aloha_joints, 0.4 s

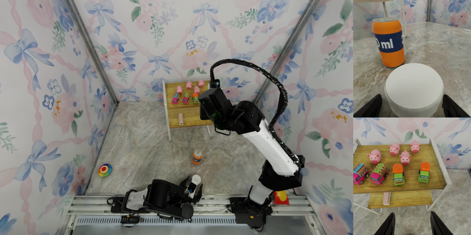R joints 55 100 134 -77 43 32, 313 -61 421, 86 4 -51, 6 -100 2, 45. L joints -99 125 23 83 -67 -16, 104 -24 32, 85 -50 -14, -51 -86 -2, 76. Camera -126 75 878, 63 0 -78, 0 -100 0
[-1.725, 2.178, 0.399, 1.453, -1.168, -0.275, 0.82, 0.965, 1.745, 2.334, -1.349, 0.751, 0.556, 0.48]

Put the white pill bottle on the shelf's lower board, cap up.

[-1.725, 2.182, 0.404, 1.466, -1.162, -0.275, 0.82, 0.965, 1.749, 2.337, -1.349, 0.751, 0.556, 0.49]
